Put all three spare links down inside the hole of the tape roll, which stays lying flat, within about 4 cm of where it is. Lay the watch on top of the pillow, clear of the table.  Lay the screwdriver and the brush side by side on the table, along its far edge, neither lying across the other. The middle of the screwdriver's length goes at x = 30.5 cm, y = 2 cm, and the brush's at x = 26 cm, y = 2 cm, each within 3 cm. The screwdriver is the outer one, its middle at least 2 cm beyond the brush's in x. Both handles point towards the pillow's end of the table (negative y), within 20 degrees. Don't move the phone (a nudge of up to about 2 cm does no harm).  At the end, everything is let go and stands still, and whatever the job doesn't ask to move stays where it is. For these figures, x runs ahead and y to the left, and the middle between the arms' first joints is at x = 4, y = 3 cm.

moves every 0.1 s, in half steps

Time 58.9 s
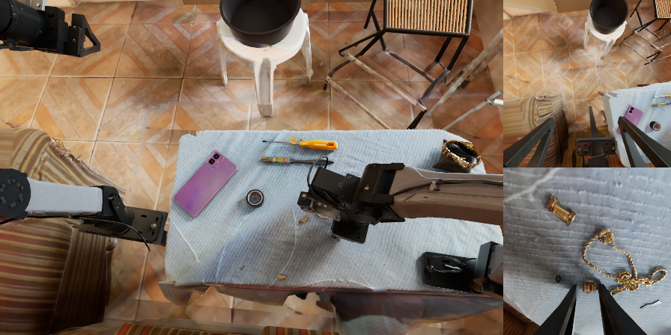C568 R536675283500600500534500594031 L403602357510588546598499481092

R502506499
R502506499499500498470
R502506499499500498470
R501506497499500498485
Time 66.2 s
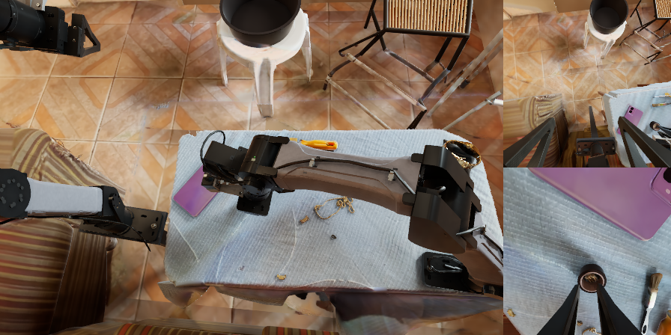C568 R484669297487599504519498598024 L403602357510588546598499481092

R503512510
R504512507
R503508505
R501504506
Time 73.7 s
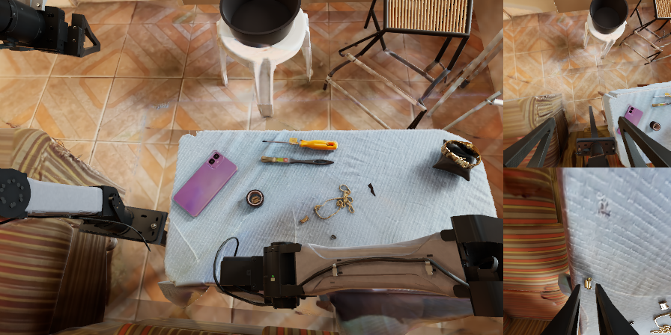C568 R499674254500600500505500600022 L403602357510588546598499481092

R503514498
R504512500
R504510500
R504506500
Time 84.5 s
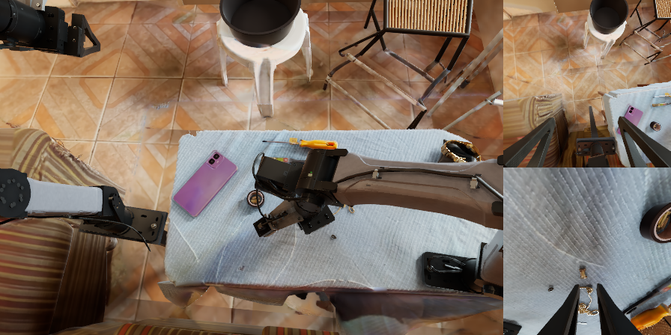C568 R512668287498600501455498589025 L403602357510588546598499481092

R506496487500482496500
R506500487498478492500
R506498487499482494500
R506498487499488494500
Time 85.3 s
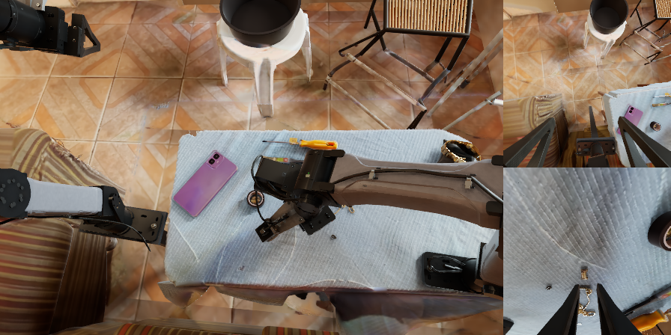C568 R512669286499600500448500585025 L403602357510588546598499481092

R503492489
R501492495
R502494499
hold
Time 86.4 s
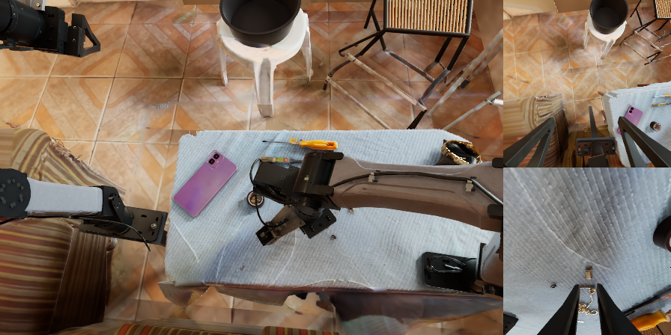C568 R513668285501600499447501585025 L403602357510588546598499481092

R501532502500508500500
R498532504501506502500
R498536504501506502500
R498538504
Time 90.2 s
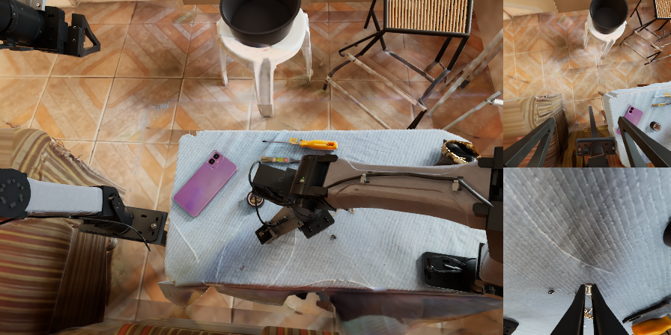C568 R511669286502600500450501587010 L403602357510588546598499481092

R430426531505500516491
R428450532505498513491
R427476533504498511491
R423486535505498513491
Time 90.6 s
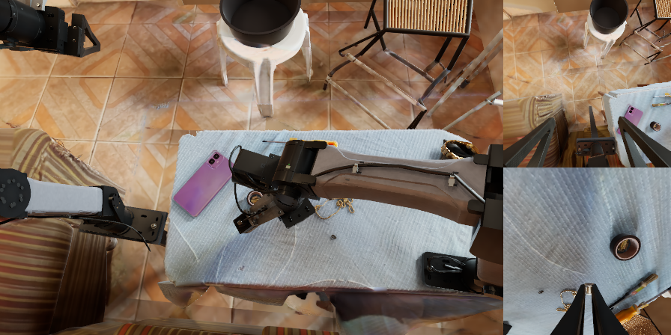C568 R500663290494600503450495587010 L403602357510588546598499481092

R424486537505498516491
R437484531505498516491
R442486531505498516491
R444488527505498516491
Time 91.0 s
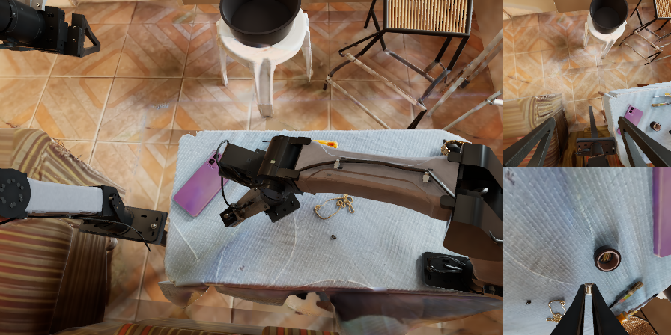C568 R493664293491600504451492587010 L403602357510588546598499481092

R442490527506498518491
R443490526506496518491
R449486524506496518491
R453486522505496516491
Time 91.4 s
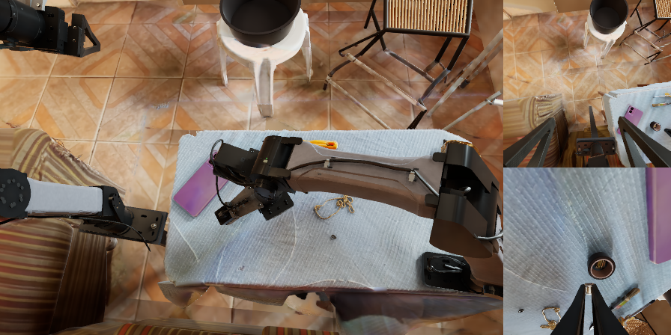C568 R490666295490599504451491587010 L403602357510588546598499481092

R456488520505496513491
R456492520504496511491
R460492518503496510491
R463492516502496508491
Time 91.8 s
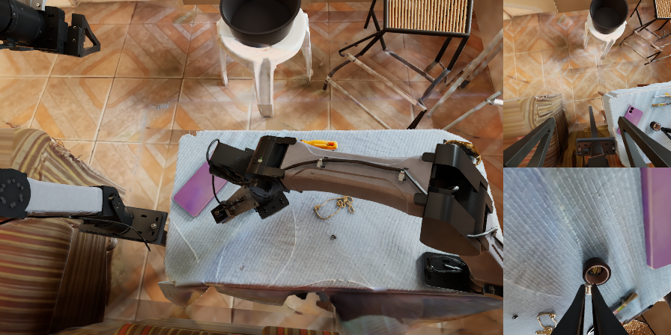C568 R488668296490599505451491587010 L403602357510588546598499481092

R468492516502496508491
R473490513501496506491
R478488510501496506491
R481484511501496506491
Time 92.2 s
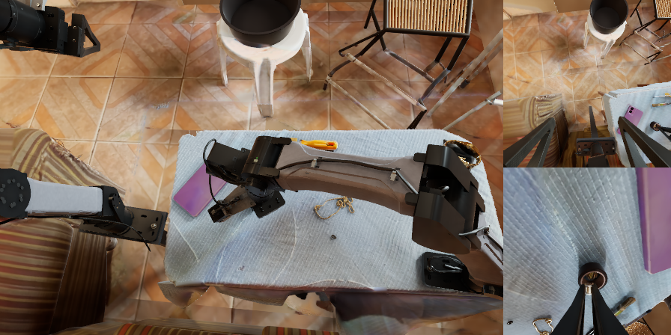C568 R486669296489599505451491587010 L403602357510588546598499481092

R483482510501496506491
R483482510501496506491
R483482510501496506491
R488486507
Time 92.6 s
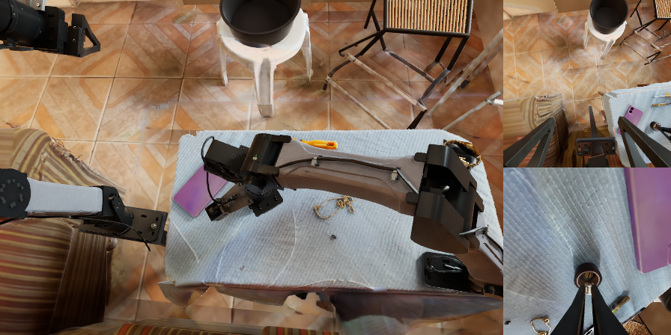C568 R484667298487599506451489586010 L403602357510588546598499481092

R495494503
hold
hold
hold
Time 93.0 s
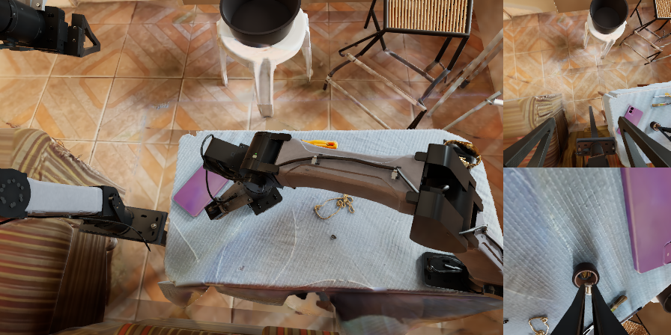C568 R484667298487599506450489586010 L403602357510588546598499481092

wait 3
R500504500
R500510500499500498491
R502518499
R503524501499500494491
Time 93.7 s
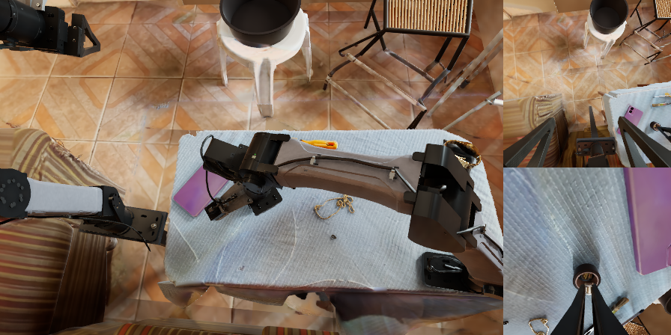C568 R484668298488599505450490586010 L403602357510588546598499481092

R503522501500500496506
R503518501
R503508501501500497514
R503504501500500500505
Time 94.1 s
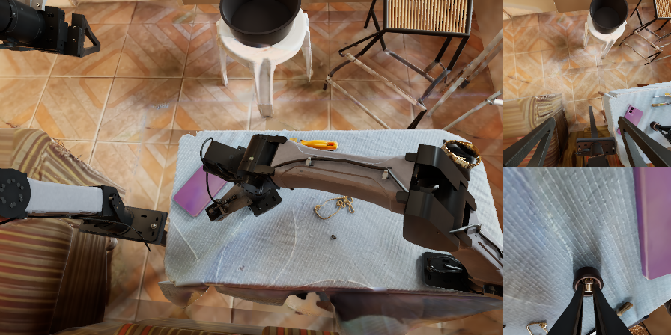C568 R484670298489599504450491586015 L403602357510588546598499481092

R503504501
R503504501
R503504501
R502504499
R502504499
R500488500502500503500
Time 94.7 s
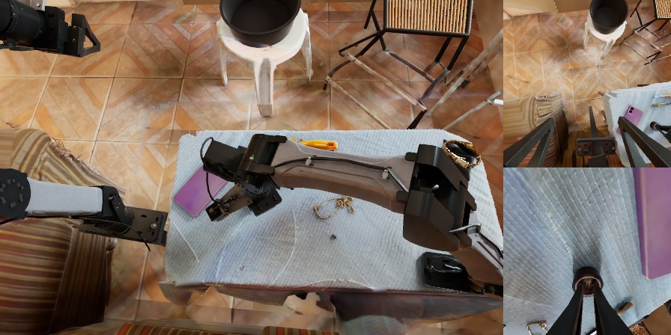C568 R484671298490599504450491586016 L403602357510588546598499481092

R497472502504500507500
R490448503505500513500
R487424505508500518500
R491404508508500518500
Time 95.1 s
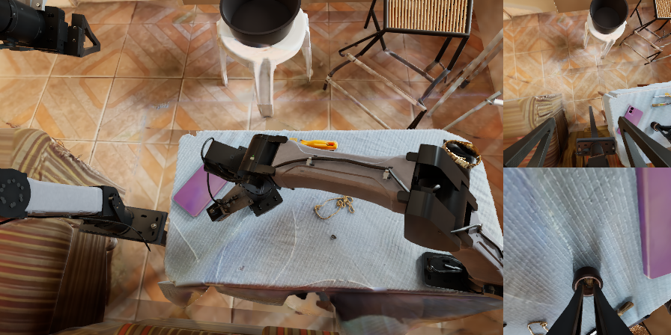C568 R484669298489599504450491586016 L403602357510588546598499481092

R497390511507500517500
R518398520505500513518
R531410526505502509518
R540420525504500507510
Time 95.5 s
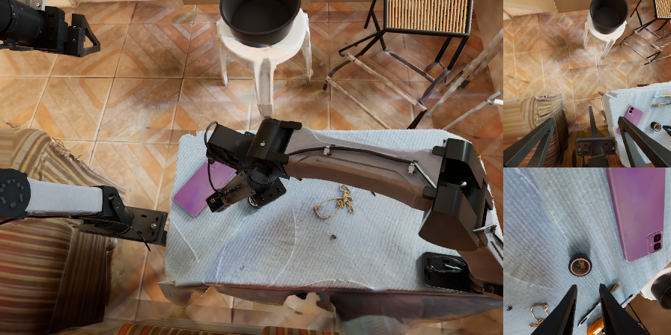C568 R486660301484599506451487586033 L403602357510588546598499481092

R539434516503500505500
R533452504
R528460500501498502517
R523462500500498504517
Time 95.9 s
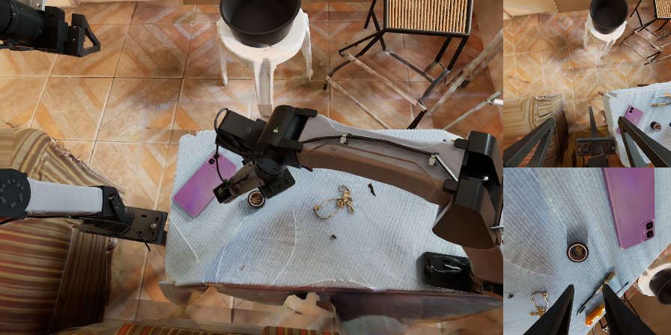C568 R490657304484599507451487586046 L403602357510588546598499481092

R524458502500498504509
R524454505
R521452504503498505500
R522456501
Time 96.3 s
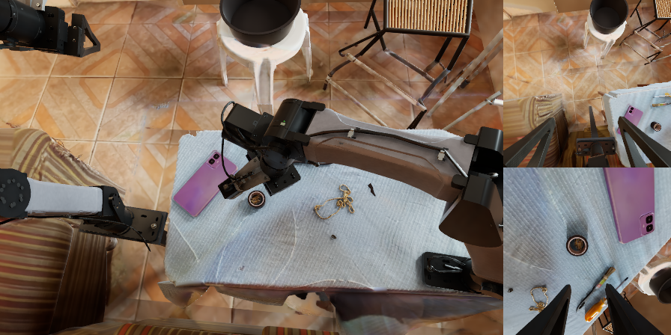C568 R492656305484599506451487586050 L403602357510588546598499481092

R520460498
R517464497
R513464495
R510466494
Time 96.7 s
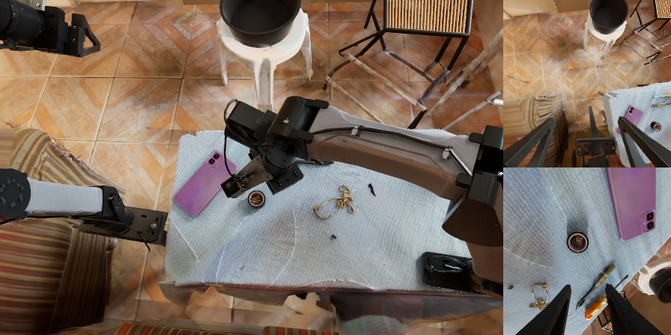C568 R493655306485599506450487586050 L403602357510588546598499481092

R509464495
R509464495
R507468496
R505480497
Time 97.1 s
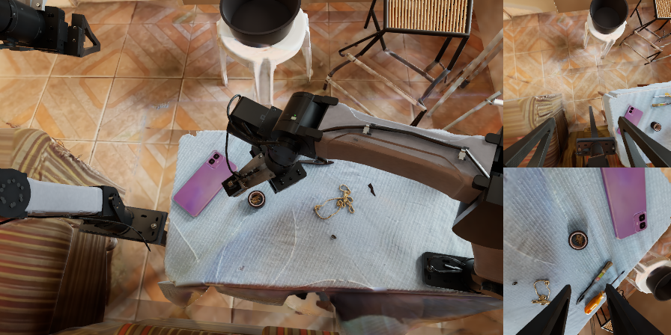C568 R494650306482598508451484585050 L403602357510588546598499481092

R503496498
R502508499
R500508500
R499508498
R498506501
R498506501
R498506501
R498504501
R498504501
R498504501
R498504501
R498504501
R498504501
R498504501
R498504501
R498504501
R498504501
R498504501
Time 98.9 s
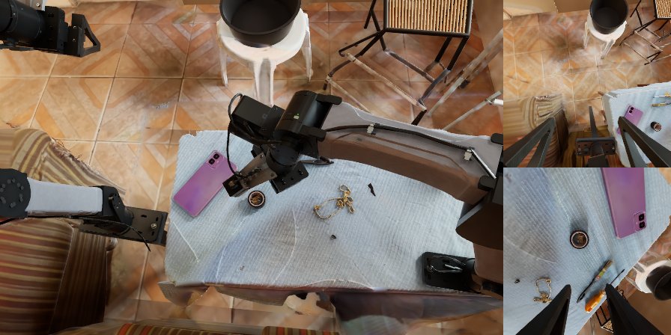C568 R495650305483598507450485586050 L403602357510588546598499481092

R498504501
hold
hold
hold
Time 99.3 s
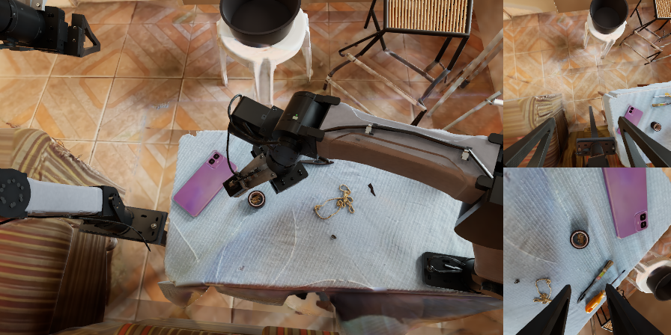C568 R495651305483598507450485586050 L403602357510588546598499481092

hold
hold
hold
hold
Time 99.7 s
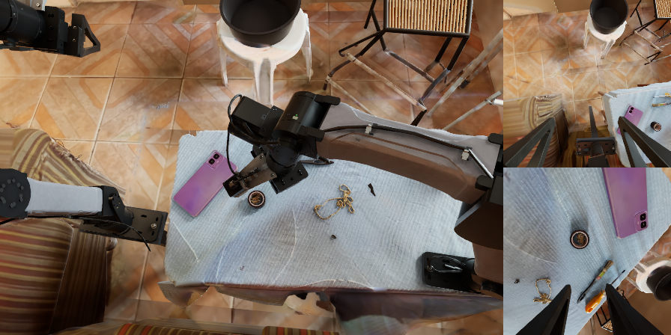C568 R495651305483598507450485586050 L403602357510588546598499481092

hold
hold
hold
hold
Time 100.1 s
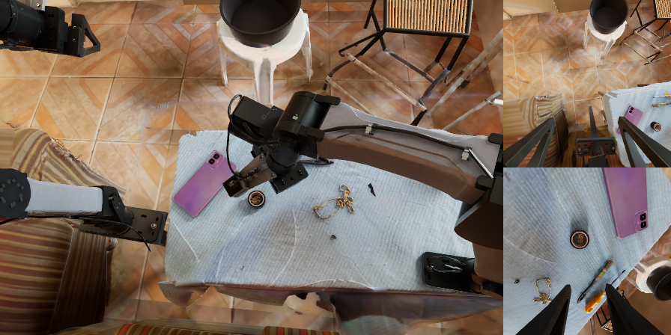C568 R495651305483598507450485586050 L403602357510588546598499481092

hold
hold
hold
hold
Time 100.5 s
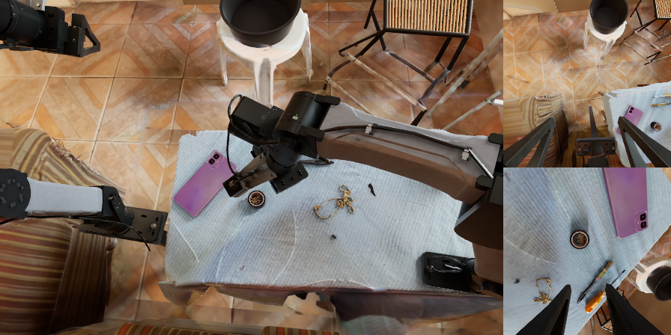C568 R495651305483598507450485586050 L403602357510588546598499481092

done
